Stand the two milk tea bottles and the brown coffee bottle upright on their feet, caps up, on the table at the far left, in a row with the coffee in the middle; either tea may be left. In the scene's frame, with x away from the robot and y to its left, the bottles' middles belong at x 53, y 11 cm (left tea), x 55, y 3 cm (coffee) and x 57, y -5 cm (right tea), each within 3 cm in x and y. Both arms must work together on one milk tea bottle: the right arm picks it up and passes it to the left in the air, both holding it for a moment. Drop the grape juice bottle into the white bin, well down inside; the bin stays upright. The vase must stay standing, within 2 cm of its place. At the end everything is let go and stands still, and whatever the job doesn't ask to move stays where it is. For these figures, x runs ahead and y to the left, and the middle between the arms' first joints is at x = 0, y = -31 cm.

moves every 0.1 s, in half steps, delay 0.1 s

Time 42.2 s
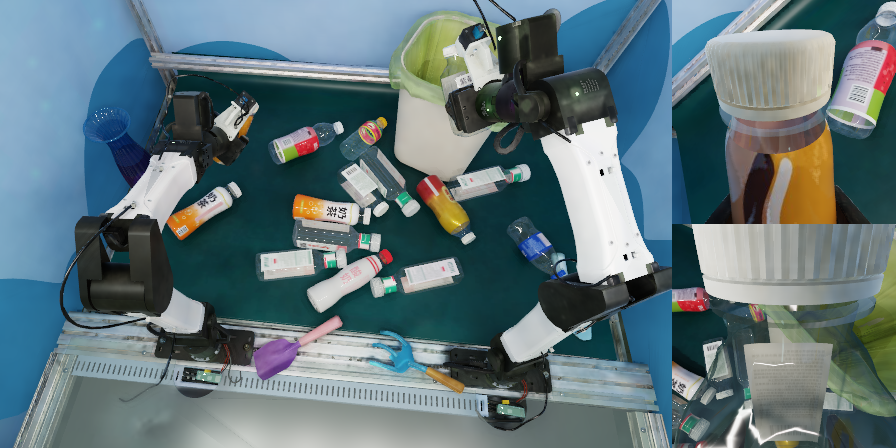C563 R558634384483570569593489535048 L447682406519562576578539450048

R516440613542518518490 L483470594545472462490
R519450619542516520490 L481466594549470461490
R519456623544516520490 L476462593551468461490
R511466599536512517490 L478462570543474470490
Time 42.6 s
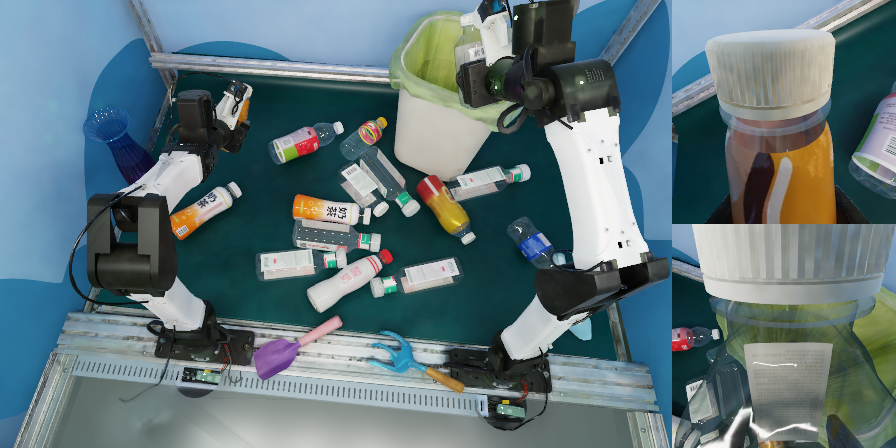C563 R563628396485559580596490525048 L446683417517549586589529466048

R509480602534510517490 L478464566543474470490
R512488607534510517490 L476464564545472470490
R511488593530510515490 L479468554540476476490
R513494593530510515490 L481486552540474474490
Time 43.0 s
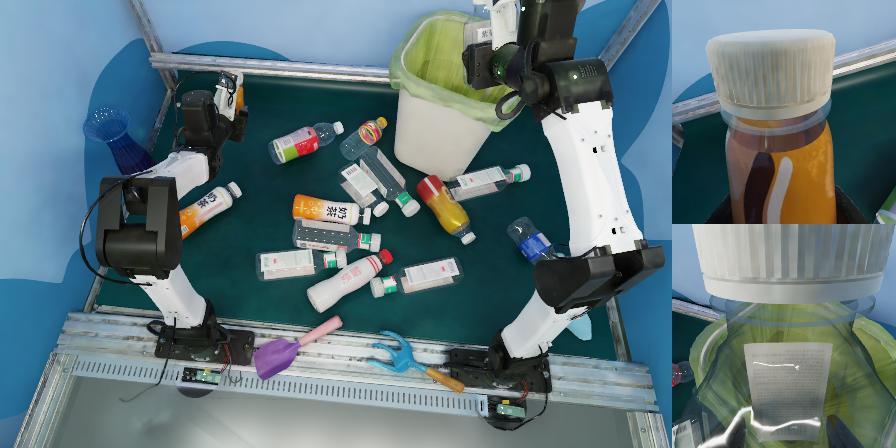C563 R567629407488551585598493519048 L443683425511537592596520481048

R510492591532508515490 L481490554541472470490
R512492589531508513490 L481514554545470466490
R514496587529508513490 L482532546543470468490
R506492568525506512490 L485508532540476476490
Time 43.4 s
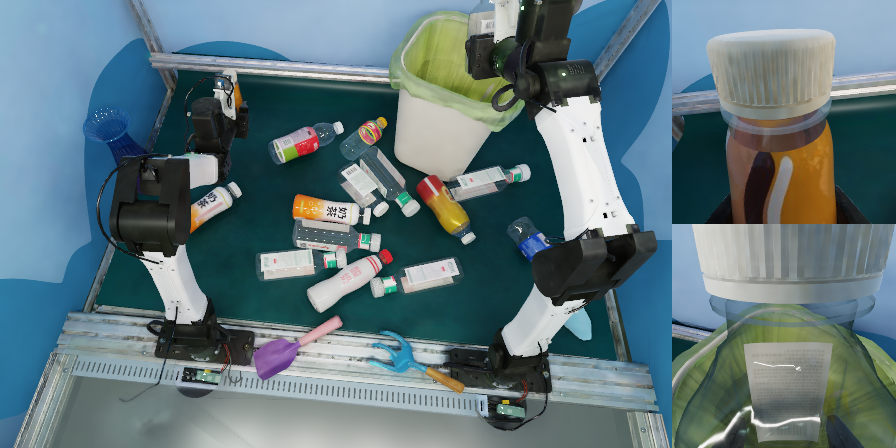C563 R570631415489544589599495514048 L441692432503528596600508495048

R503490558523504510490 L486496517537484485490
R501486552521504510490 L487482509535490491490
R503490550521504508490 L490492505530494493490
R500494544517502508490 L494500501522494496490
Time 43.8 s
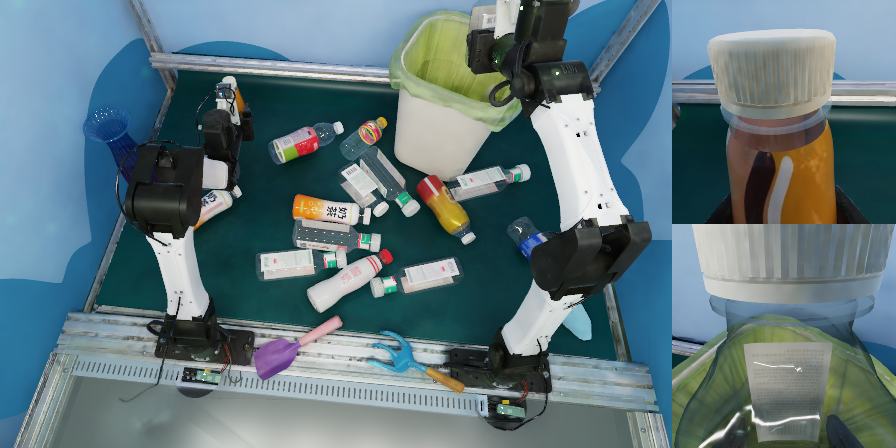C563 R571631420490540591599496512048 L440696435499521598600502501048

R500494542517502506490 L494504499520496498490
R500494540517502506490 L494500499520496498490
R500496540517502506490 L494502499518498500490
R502496540515502507490 L496504496516498501490
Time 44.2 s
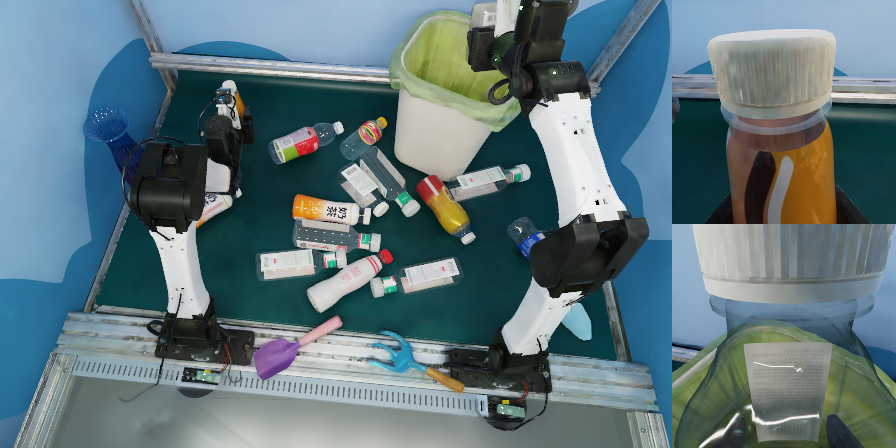C563 R572631421491539592599496512048 L440699435498520598600501502048

R499498536515502507490 L496498496516498501490
R499496534513502507490 L496496496516498501490
R497492530515502507490 L496500496516498501490
R497490528515502507490 L496504496516498501490
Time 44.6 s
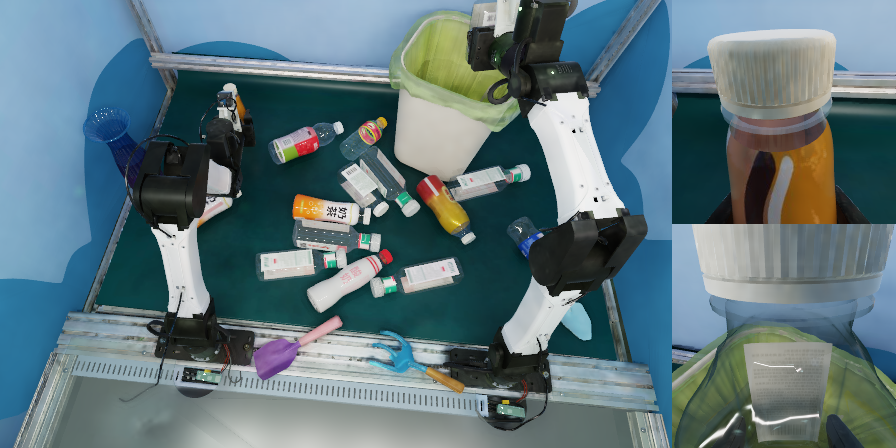C563 R572632422491538592599497511048 L440701435498519598600501502048

R497490528513502507490 L498502496516498501490
R496492526513502507490 L496496496516498501490
R496492526513500505490 L495488494516498501490
R496492526513500505490 L495484494516498501490
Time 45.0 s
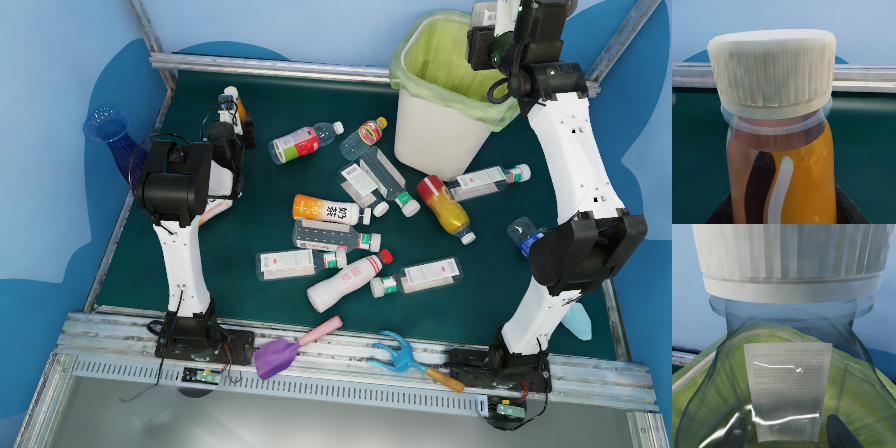C563 R572632423491538592599497511048 L440703435498519598600501502048

R496492526513500505490 L495486494514498501490
R496492526513502505490 L496486496514498501490
R496492526513502505490 L496486496514498501490
R496494526513502505490 L496486496514498501490
R496492526513500505490 L496486496514498501490
R496492526513500505490 L496486496514498501490
R496492526513500505490 L498486496514498501490
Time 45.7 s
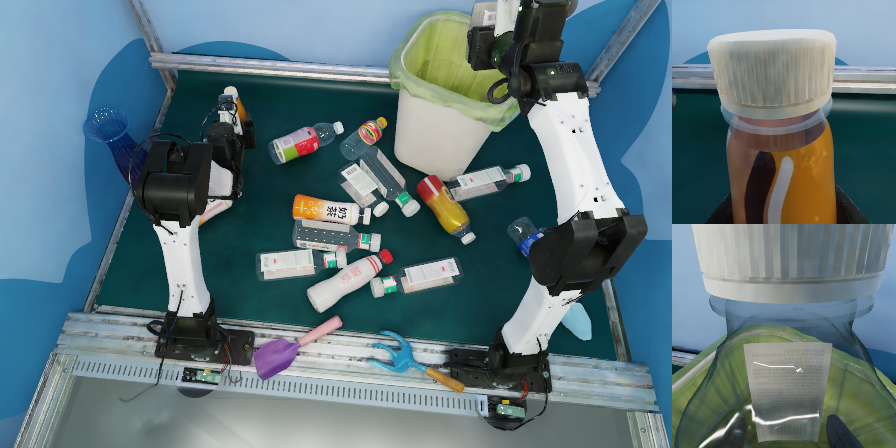C563 R572632423491538592599497511048 L440703435498518598600501502048

R496492526513500505490 L498484498514498501490
R496492526513502505490 L500482500512500501490
R496494524513502505490 L498480500510500499490
R496492522511502505490 L500482500510500499490
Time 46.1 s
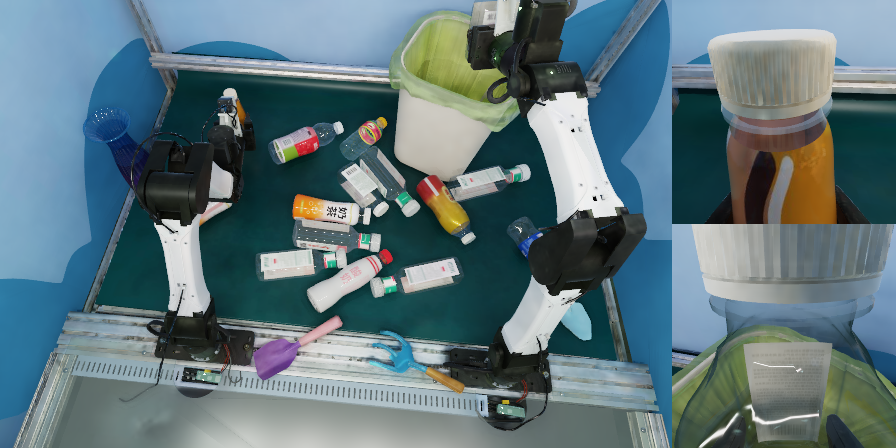C563 R572632423491537592599498511048 L440703434497517599600501503048

R496492520511500505490 L500482500510500499490
R496488520511500505490 L500482500510500501490
R496488520510500503490 L500482500510500501490
R496488518510500503490 L500482500510500501490
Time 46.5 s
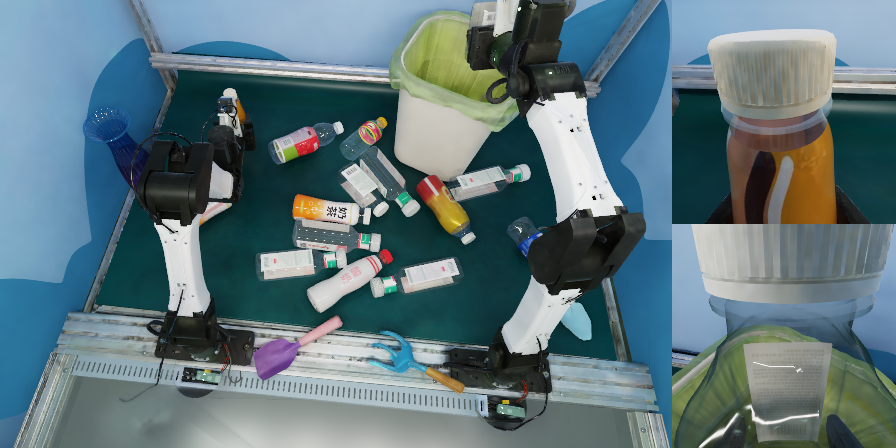C563 R572633424491537592599498511048 L440703434497516599600501503048

R498486518512500503490 L500482500508500499490
R498484518513500505490 L500484500508500499490
R498484518513500505490 L500484500508500499490
R498484518512500503490 L500482502508500501490
R498484518512502503490 L500484502508500501490
R498486518512502503490 L500484500508500501490
R496484518512500503490 L500490502510500499490
R496484518513500505490 L500494502510500499490
R496484518512500503490 L500498502512500501490
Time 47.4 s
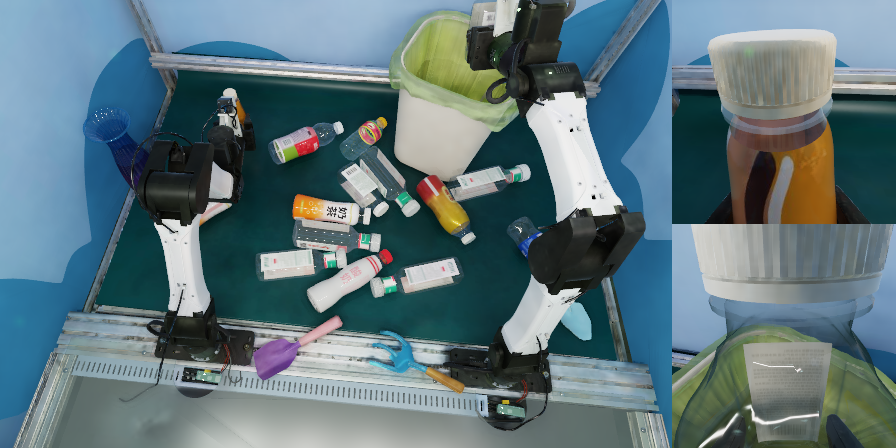C563 R572633424491538592599498511048 L439703434497515599600501503048

R495484516512500503490 L500500500510500501490
R496484518512500503490 L500498500510500501490
R495484516512500503490 L500500500508500499490
R496486518512500503540 L500500500506500499540
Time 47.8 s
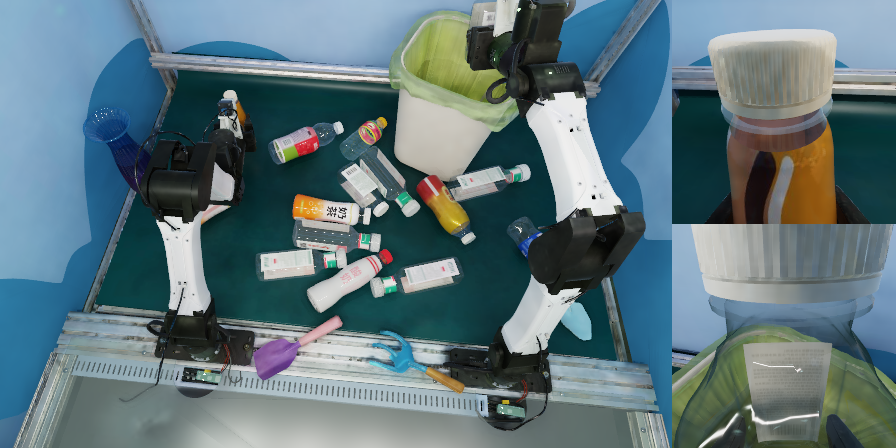C563 R572633424491538592599498511048 L439704435497513599600501503048

R496484518512500503540 L500500500504500500540
R495486516512500503528 L500496500504500502529
R495486516510500503500 L500492500
R495488516510500503500 L500492500
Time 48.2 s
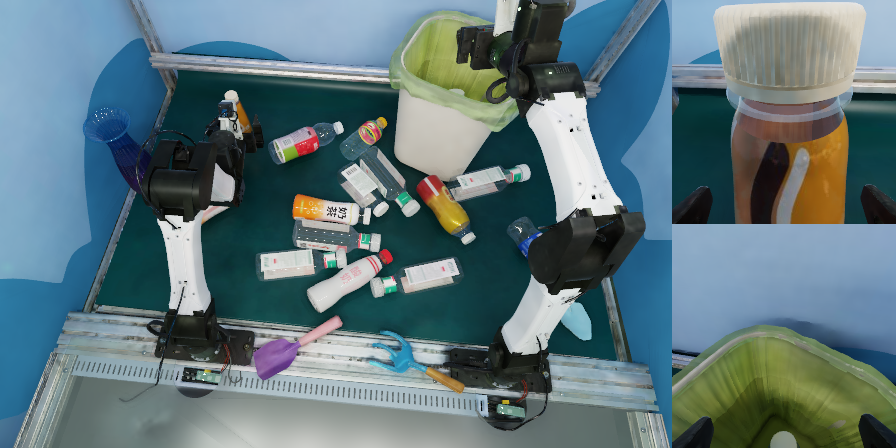C563 R572632424491537592599498511089 L439705435497513599600501503090

R495488516510500503500 L500492500
R495488516510500503500 L500492500
R495488516510500503500 L500492500
R495488516510500503500 L500478480
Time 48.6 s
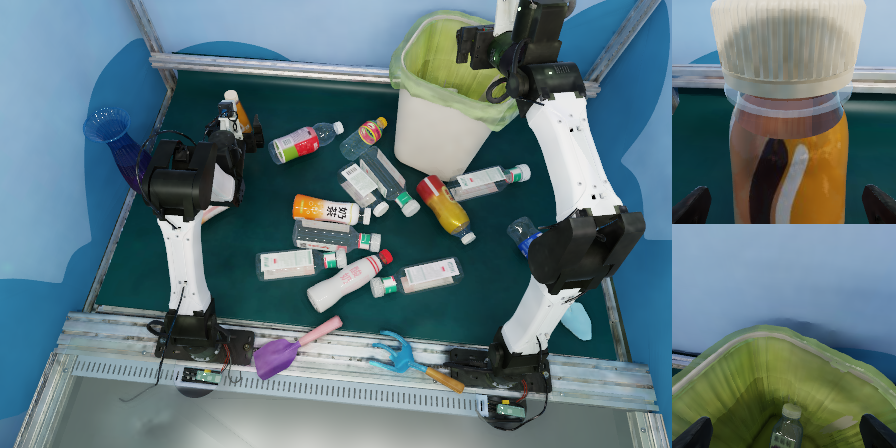C563 R572632424491536593599498511089 L439705435497513599600501503090

R495490514508500503500 L502464458
R495496513506500503500 L502448438
R497500508 L504410433510500499500
R496500504 L504388439516500499500
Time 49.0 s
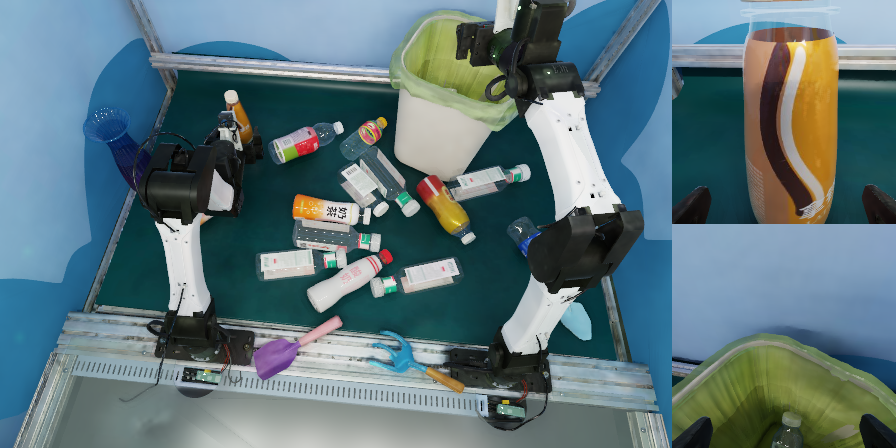C563 R572631426491533594599499510089 L439706425497517598600501503090

R496502504 L502400436508504503500
R498504502 L499424428496506504500
R498504502 L497442424489508507500
R496504502 L497460422475512514500
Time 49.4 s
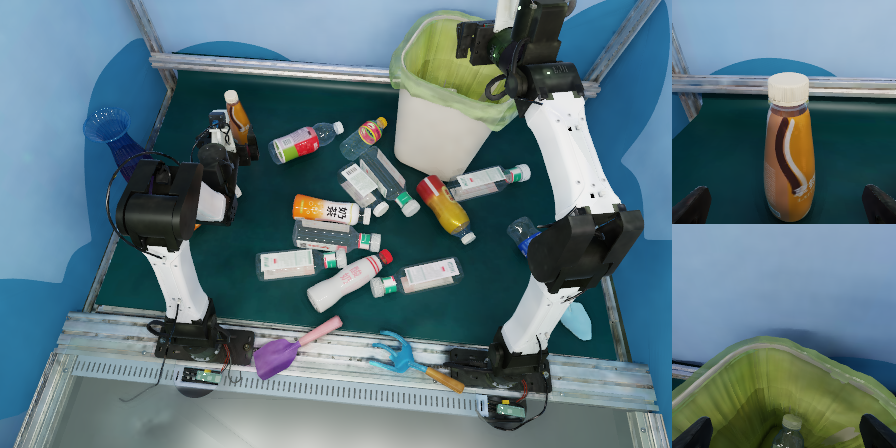C563 R572631426491533594599499510089 L440691414498514599600502502090

R498502502 L494478418466518519500
R498502502 L487504425454520522500
R498502502 L487528429446522523500
R498502502 L490550437440524524500
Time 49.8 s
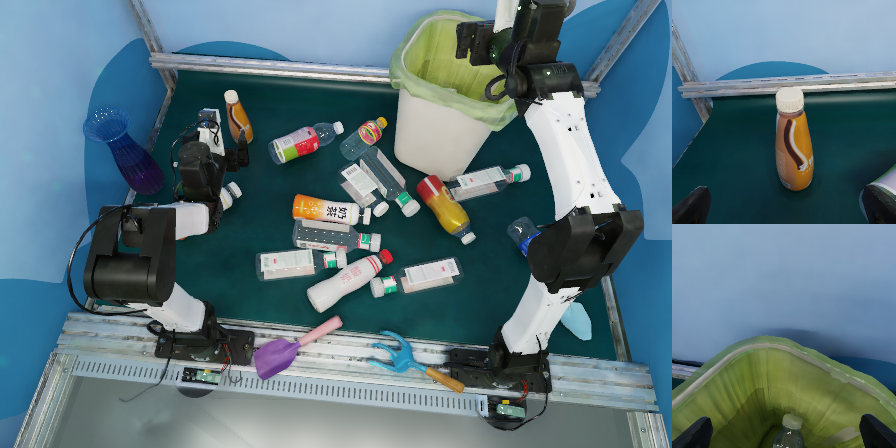C563 R572631426491533594599499510089 L437684403502526597599510496090

R498502502 L494554440438528524500
R498502502 L495540446444528523500
R498502502 L495528446448528521500
R498504502 L495524446450528521500
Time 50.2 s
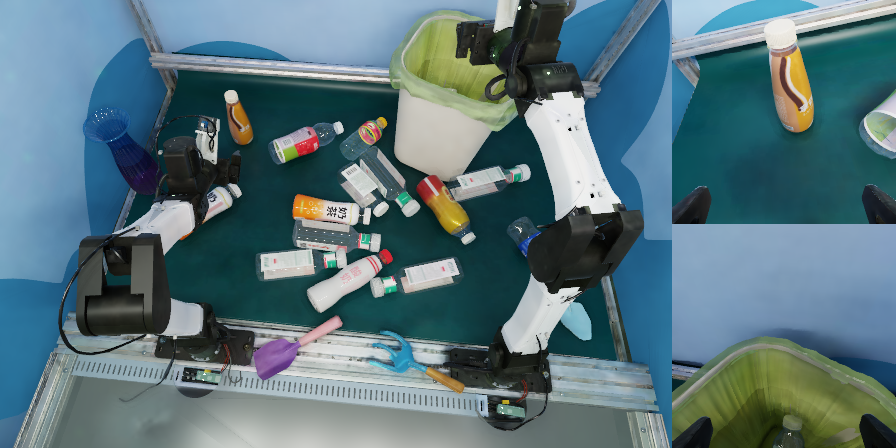C563 R572630426490532594599499510089 L434691396506552585597518482090

R498504502 L495524444448528521500
L495518444450528521500
L493516442450528519500
L492518440448526519500
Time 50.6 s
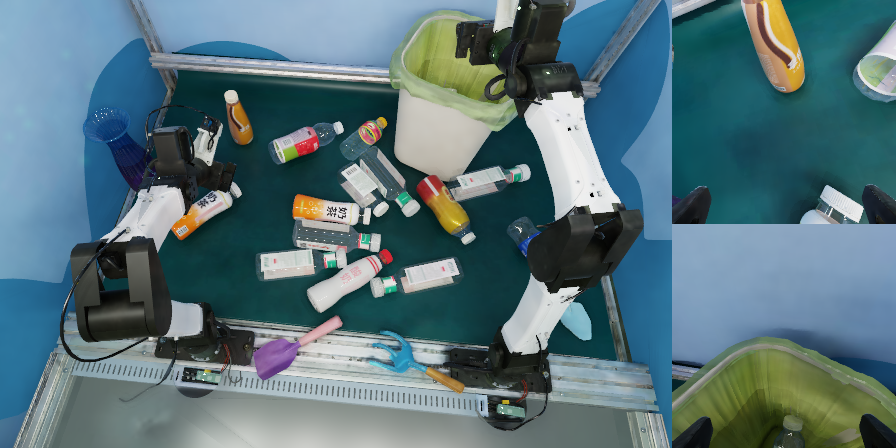C563 R572631426490532594599499510089 L432693391508570571592523467090

L490524439443526517500
L492524436441524517500
L488518435441524517500
L486512433443522517500
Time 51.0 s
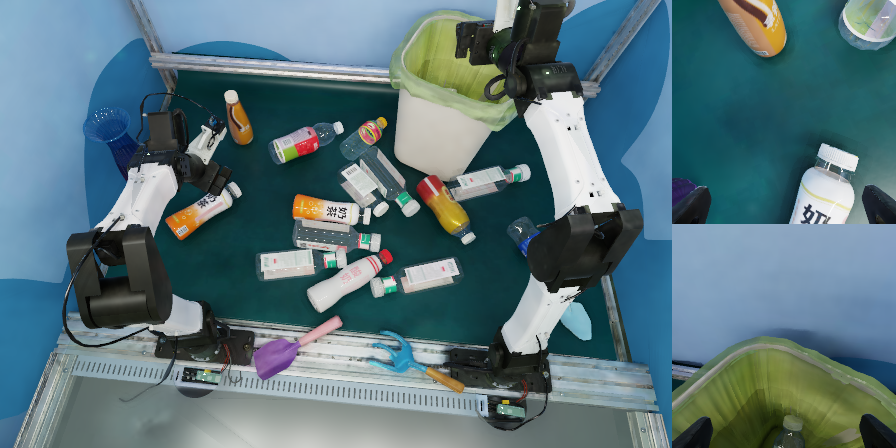C563 R572631426490533594599499510089 L431695387508585552585522452090

L484508431441520517500
L481504429441520517500
L481500429439520518500
L483500427439520518500
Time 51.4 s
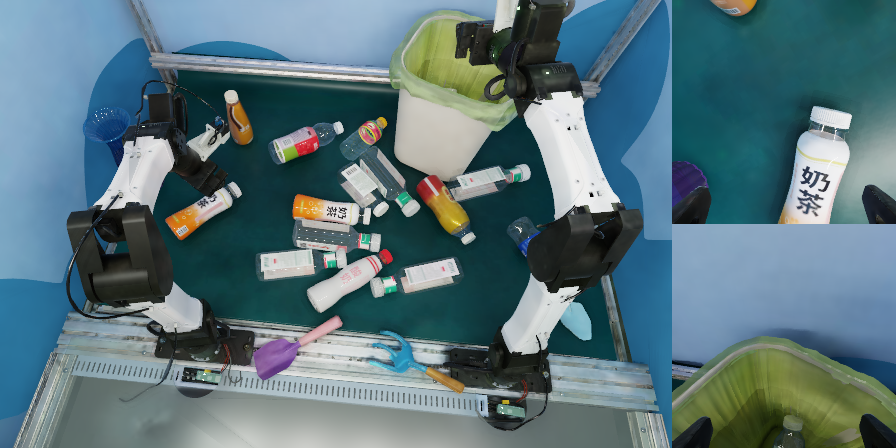C563 R572631426490533594599499510089 L428695383503595531578517440090

L485500427439518518500
L487506427443516515500
L489508429447516513500
L494510432455514510500
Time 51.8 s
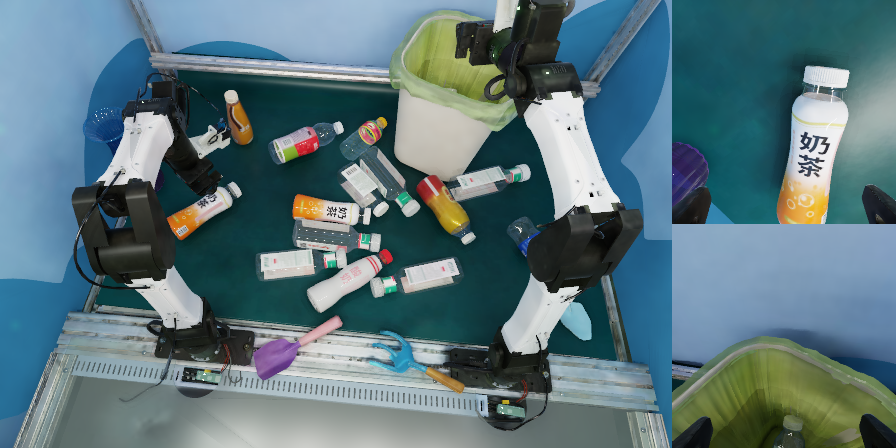C563 R572631426490533594599499510089 L425697380496599510572510432090

L495510442463510507500
L497508448469508507500
L498506458474506504500
L501506464480504502500
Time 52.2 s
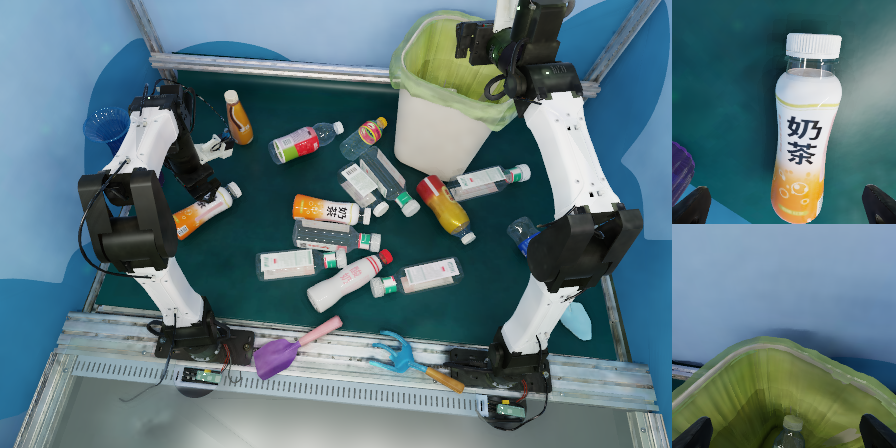C563 R572631426490533594599499510089 L424700376492600499569505428090

L501506466482504500500
L503506466484504499500
L503506468484502499500
L503506466484502499500
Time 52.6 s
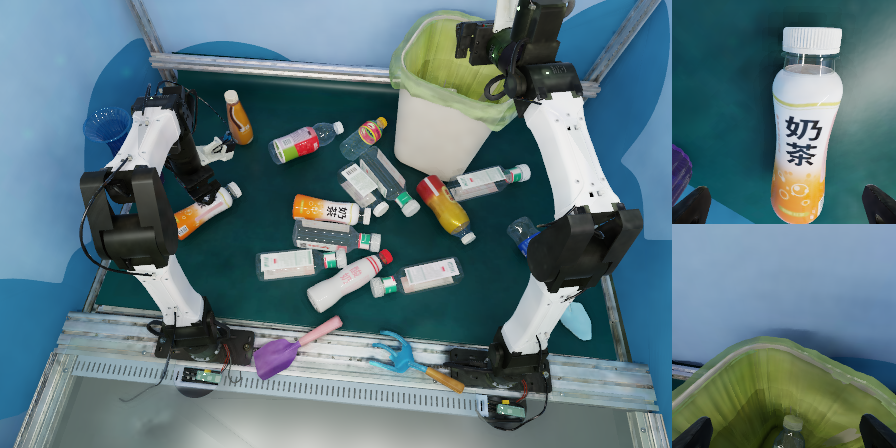C563 R572631426490533594599499510089 L424701376492600499569505427090

L503504466484502499500
L505504465484502499500
L505504463484502497500
L505504463484502497500
L505504463484502497500
L505502463484502497500
L505502463484500497500
L505502463484500497500
L505502463484500497500
L505502463484500497500
L505502463484500497500
L508524455478504498500
L507546449476508496500
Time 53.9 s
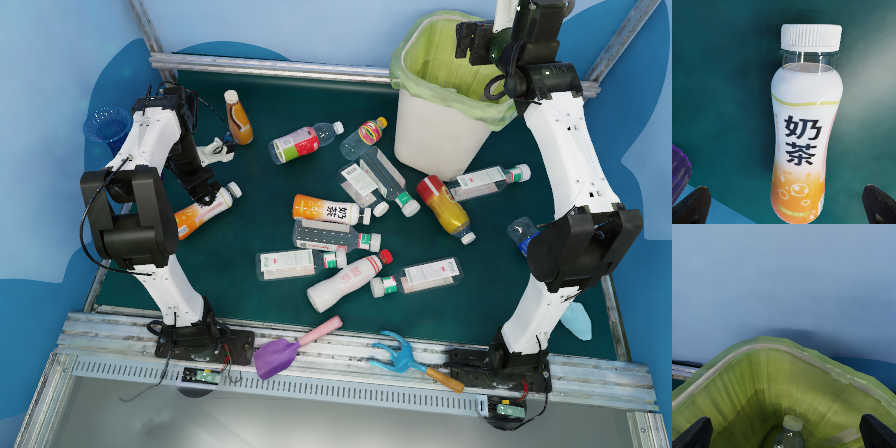C563 R572631426490533594599499510089 L424701375491600496568503427090

L506566457480508498500
L504572476488506497500
L502562496
L501554508
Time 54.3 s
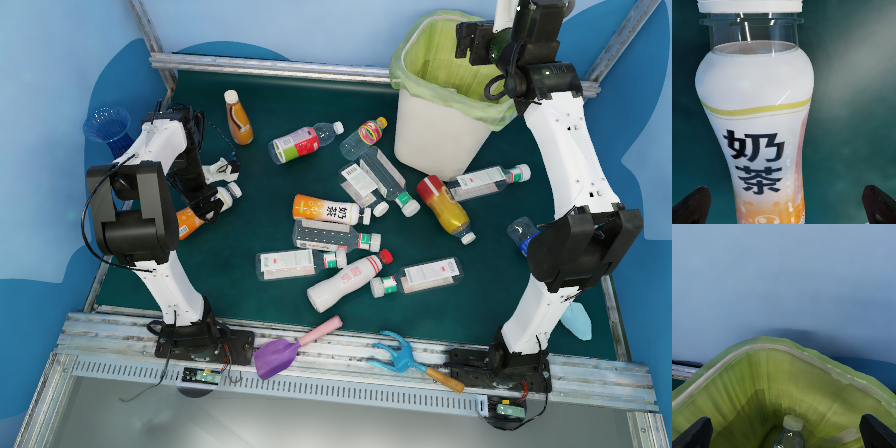C563 R572631426490533594599499510089 L425713368493599485566494425090

L501542510
L503536510
L503528506
L502522504
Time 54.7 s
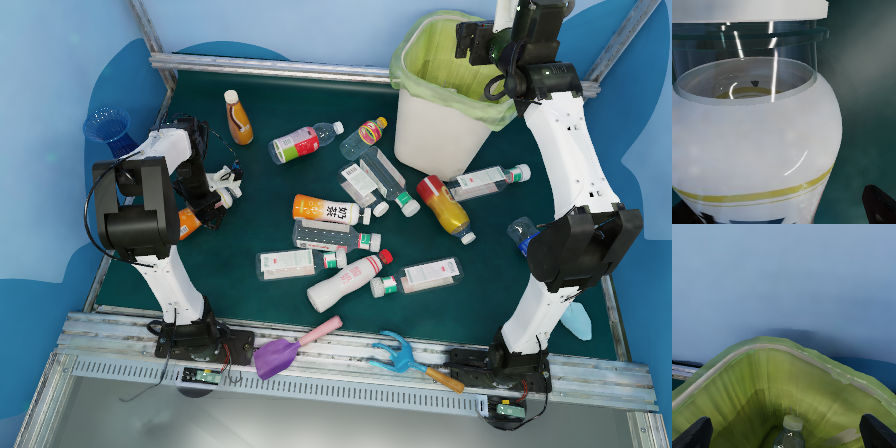C563 R572631426490533594599499510089 L425719369492599487566495425090

L502514502500502500460
L502508502500502500460
L502504500500502500461
L502502496498502500481
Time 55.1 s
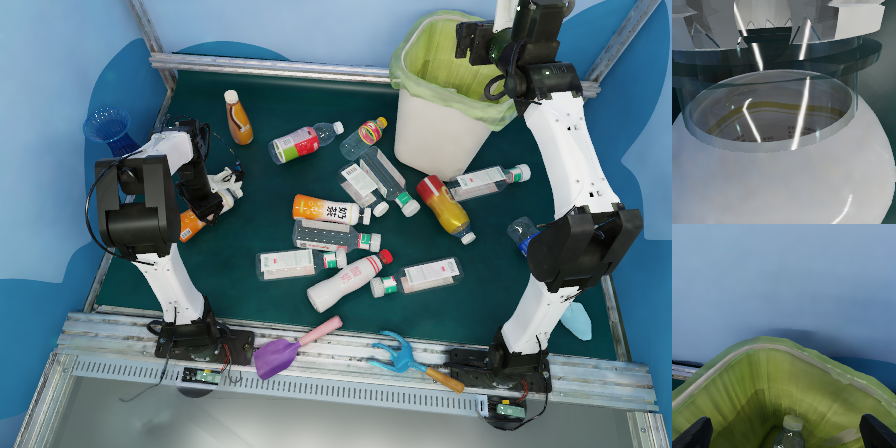C563 R572631426490533594599499510089 L425721370492599488566496425048

L501502494498502498485
L501502494498502498486
L501502494498502498486
L504502496
L503502494
L502482500500502500490
L502462504502500500490
L501426510504500500490
L499390514508500499490
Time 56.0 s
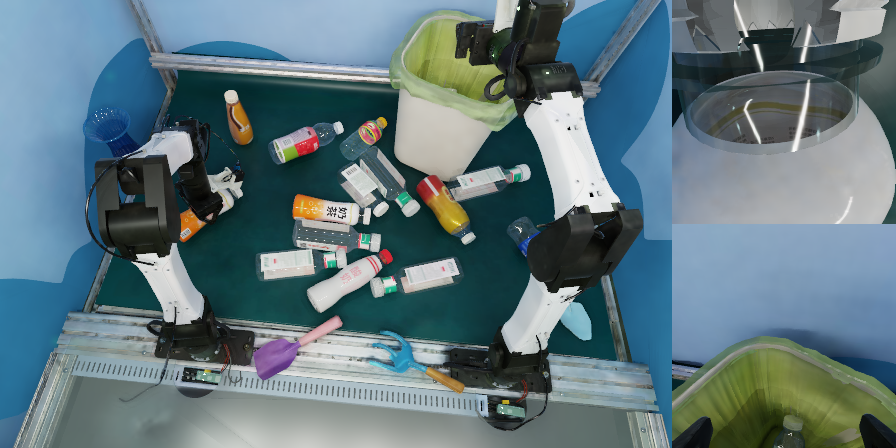C563 R572631426490533594599499510089 L425719370492599488566496425047

L499372514508500501490
L500368502506500499490
L503406490
L502444480
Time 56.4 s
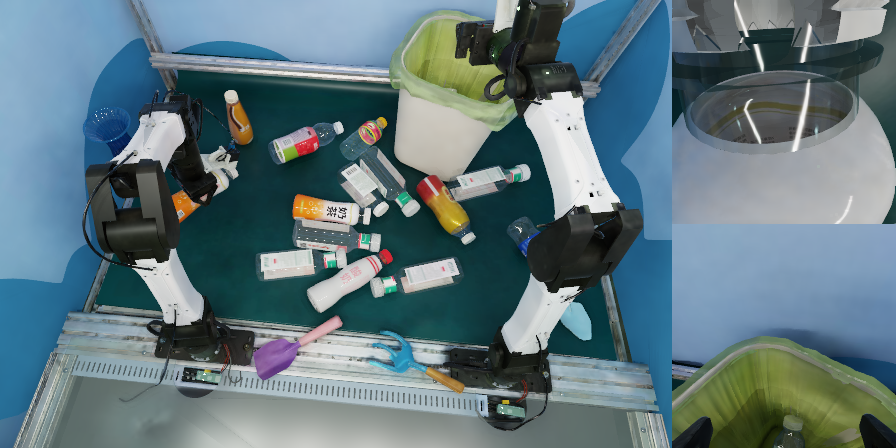C563 R572631426490533594599499510089 L424703375492599494566501425047

L504470478
L505474486
L503474492
L504476496
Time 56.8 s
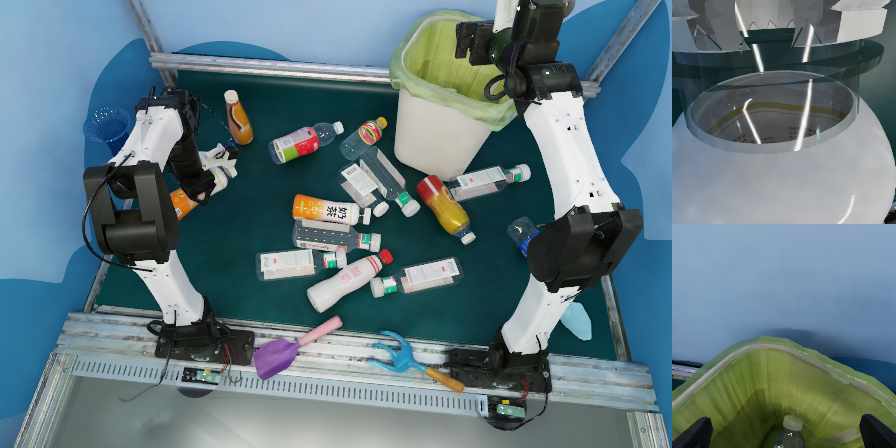C563 R572631426490533594599499510089 L425702373492599490566498425047

L502476496
L502476498
L502476498
L504476498
L504476498
L502476498
L502476498
L502476498
R483502486496494496500 L505468508514498499490
R463504469491486493500 L504460518522494496490
R445506453487480489500 L505450530533488493490
R428508434483472486500 L508446539541484492490
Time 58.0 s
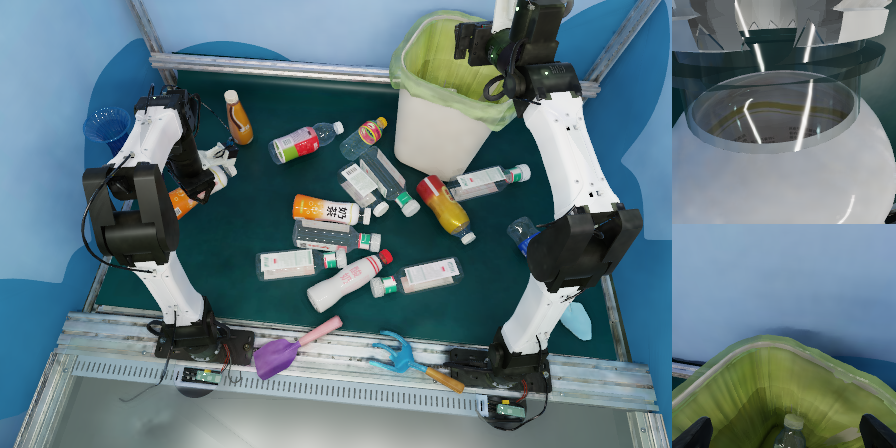C563 R569633425488535593599498513089 L425700374492600495566501425047

R431498432485472485500 L507450537539484490490
R435490424487472485500 L504452542539482490490
R436488420487470485500 L502452546541480488490
R441486423487472485500 L502454542541480488490
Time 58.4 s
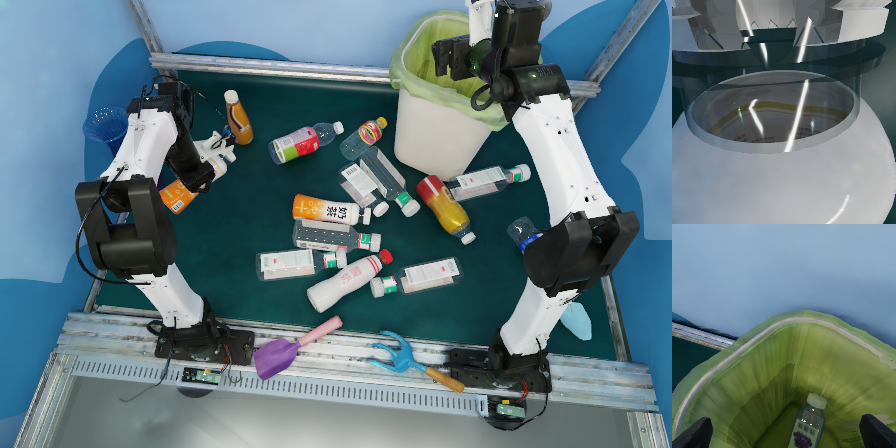C563 R558636418479544587596494527089 L426696379495599510570510429047

R437492422485470485500 L502450548545480488490
R434492420484468483500 L503446554547478488490
R441488425487472485500 L503448554545480488490
R439492425487470485500 L499446558547480486490
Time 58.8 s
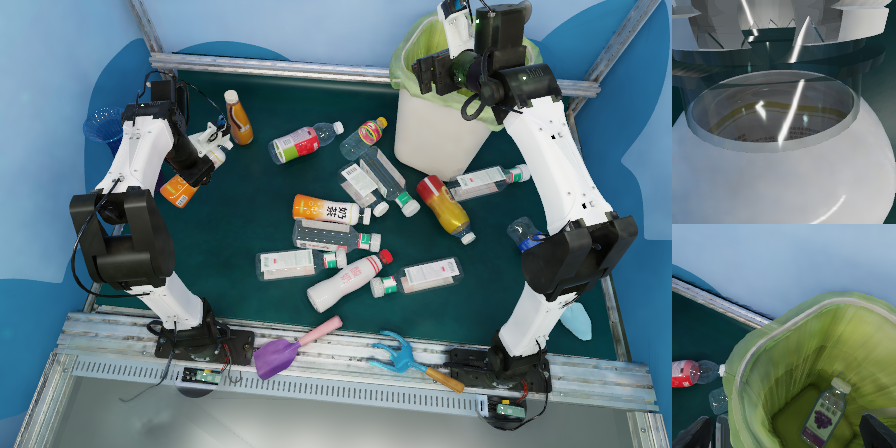C563 R547639410470553579591490541089 L426693383498597525576518437047

R439500425485468485500 L498442560551478485490
R448504433485472487500 L497442558549480485490
R446516435483470486495 L498436564551480485490
R442530437480468484495 L498432570555480485490
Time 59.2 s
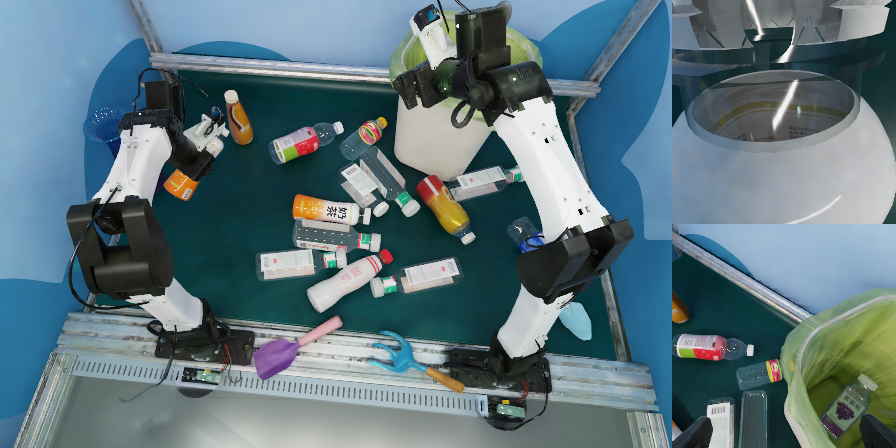C563 R537640402463559572584488553088 L426691389500592539581523447047

R449534444481470486500 L496434565551482487490
R447550449476468484495 L494432567553480485490
R449560450474468484495 L493426575557480485490
R456552456477470486500 L492426569553482485490
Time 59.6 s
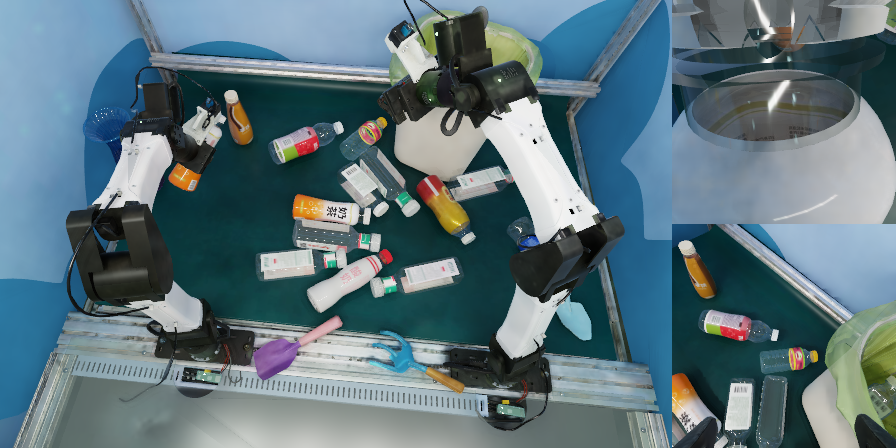C563 R529646397458567561575488565080 L426689395500585553586527457047

R451558452477468486500 L489422575557482485490
R451560450477466486500 L487418580561480484490
R458552454479470488500 L487420574557482485490
R457558452477466486492 L485420578559482483490
